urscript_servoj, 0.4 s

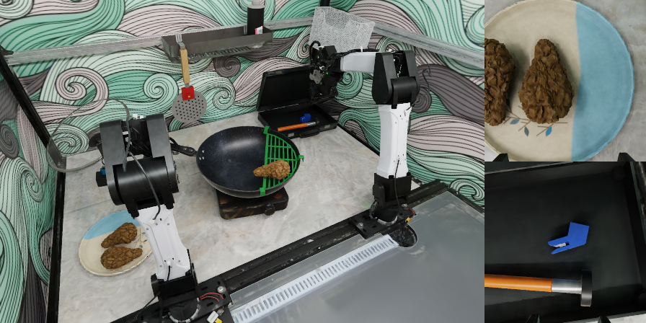R joints -11 116 98 -43 1 1, 497 -407 136, 49 -11 -86, -21 -98 1, 36. L joints -8 94 65 -66 -31 -95, 275 351 103, 1 51 -86, 100 -7 -2, 69. Camera -291 292 665, 70 -32 -64, -42 -91 -1
servoj([-0.1905, 2.0164, 1.7113, -0.7501, 0.0140, 0.0192]) # right
rq_move(155) # right
servoj([-0.1425, 1.6354, 1.1337, -1.1508, -0.5382, -1.6631]) # left
rq_move(64) # left

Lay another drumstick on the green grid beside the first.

rq_move(153) # right
servoj([-0.1690, 1.6524, 1.0872, -1.1668, -0.6000, -1.8312]) # left
